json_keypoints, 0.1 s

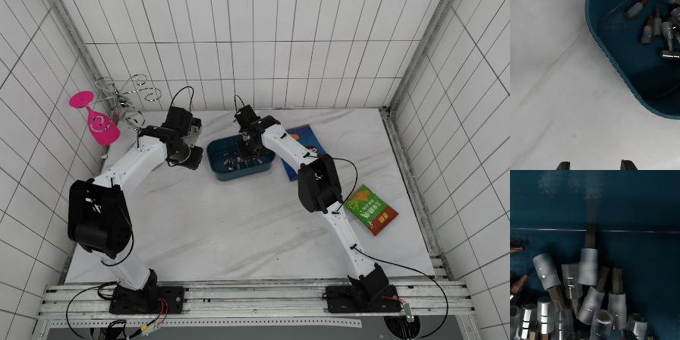R 493 22 37, 32 20 -92, 32 -94 -10, 24. L 392 198 139, 41 -10 -91, -30 -95 -3, 28. Camera -175 -3 909, 57 0 -82, 0 -100 -1
{"right": {"points": [453.9, -2.0, 147.5, 485.8, 43.1, 38.7, 499.7, 1.7, 34.5]}, "left": {"points": [343.4, 210.3, 247.9, 385.1, 175.0, 138.4, 399.7, 221.0, 139.7]}}

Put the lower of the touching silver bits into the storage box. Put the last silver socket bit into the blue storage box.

{"right": {"points": [450.2, -6.0, 175.0, 485.6, 45.0, 69.5, 502.0, -0.2, 64.2]}, "left": {"points": [350.7, 208.8, 238.4, 396.8, 172.3, 131.0, 409.1, 219.1, 131.3]}}
